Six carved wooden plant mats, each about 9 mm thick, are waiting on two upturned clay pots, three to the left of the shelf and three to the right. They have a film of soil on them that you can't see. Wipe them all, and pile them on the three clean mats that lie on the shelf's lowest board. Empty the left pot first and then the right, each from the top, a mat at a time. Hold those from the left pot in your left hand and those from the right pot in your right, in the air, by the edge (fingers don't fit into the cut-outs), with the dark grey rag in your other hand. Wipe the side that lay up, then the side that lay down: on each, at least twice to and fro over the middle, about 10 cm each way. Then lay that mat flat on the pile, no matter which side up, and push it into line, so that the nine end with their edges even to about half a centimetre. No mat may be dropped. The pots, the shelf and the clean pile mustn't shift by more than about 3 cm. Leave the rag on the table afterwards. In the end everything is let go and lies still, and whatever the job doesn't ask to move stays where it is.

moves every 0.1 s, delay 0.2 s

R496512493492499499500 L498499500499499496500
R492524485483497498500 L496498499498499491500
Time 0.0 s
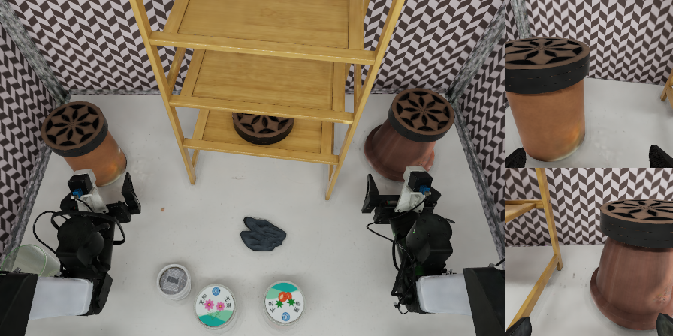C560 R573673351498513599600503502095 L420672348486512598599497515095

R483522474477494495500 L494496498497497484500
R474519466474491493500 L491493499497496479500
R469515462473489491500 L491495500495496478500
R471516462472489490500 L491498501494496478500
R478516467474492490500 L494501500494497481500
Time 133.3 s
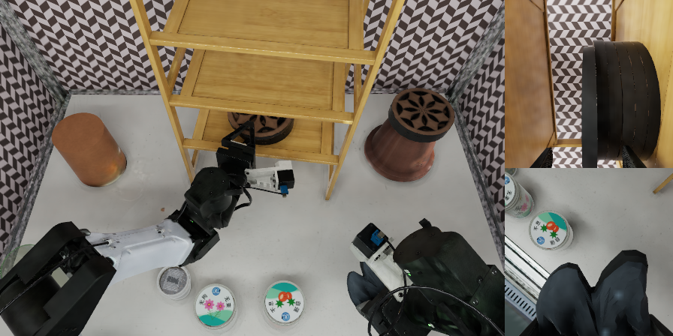C560 R546644283472591531575500567074 L498651363532500595499600500054

L489489468501499500500
L491484469503499499500
L490478483504498499500
L488475494505498499500
L493485502504498500500
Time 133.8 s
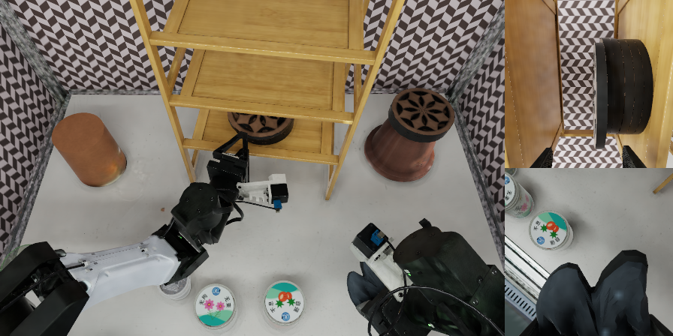C560 R546644283472591531575500567074 L495646354533497594501600502054

L499493504
L502498506
L504500507
L503502506500499503500
L503505506499499503500
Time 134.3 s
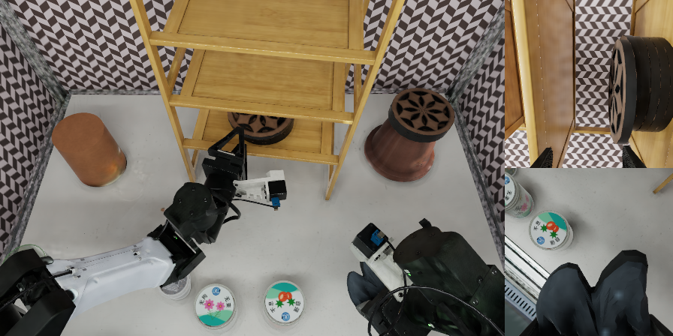C560 R546644283472591531575500567074 L495642355532494594503600506054

L504504507499499503500
L504506506499499503500
L502508504499499504500
L501508503499499504500
L500507502499499504500
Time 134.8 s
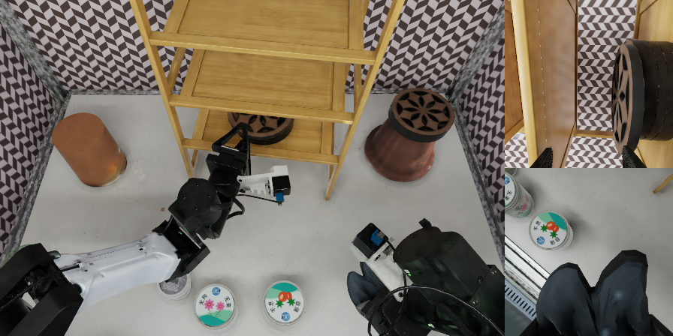C560 R546644283472591531575500567074 L496642356532493594504600506054

L500507502499499503500
L500506502499499503500
L500505502499499503500
L500503501
L499502501
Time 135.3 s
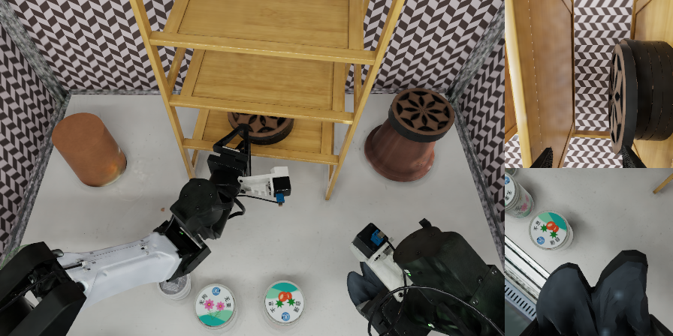C560 R546644283472591531575500567074 L496643356532494594502600506054

L499502501
L500502501
hold
hold
hold
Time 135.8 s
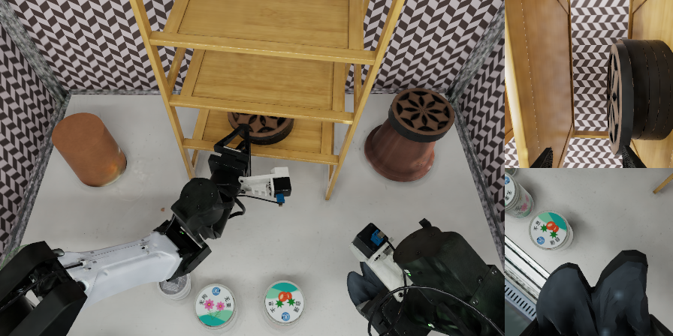C560 R546644283472591531575500567074 L496643356532495595500600505054

hold
hold
L498507502498500500460
L496514504497500500460
L495520505496500501472
L496524505495500501493
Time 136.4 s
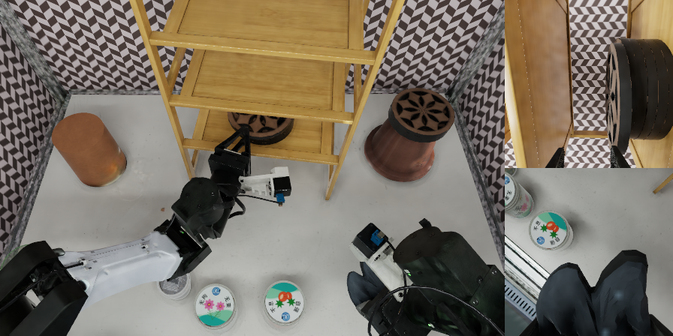C560 R546644283472591531575500567074 L495645358531496595499600504013

L499520504495501500500
L502516504496502499500
L505511506498502499500
L507506508499502499500
L507501506500503498500
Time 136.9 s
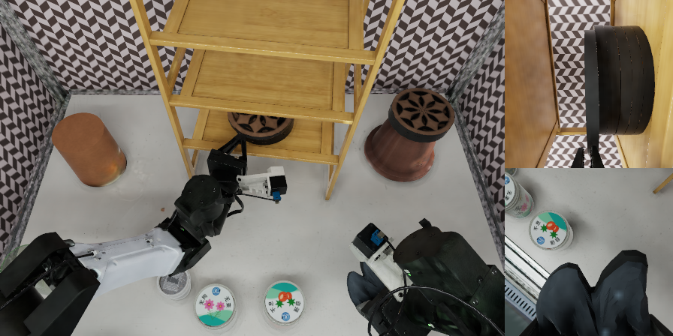C560 R546644283472591531575500567074 L494651360529501596497600500007

L506497506501503498500
L506498505501503498500
L507499507500503498500
L507499504500503498500
L506499503500502498500
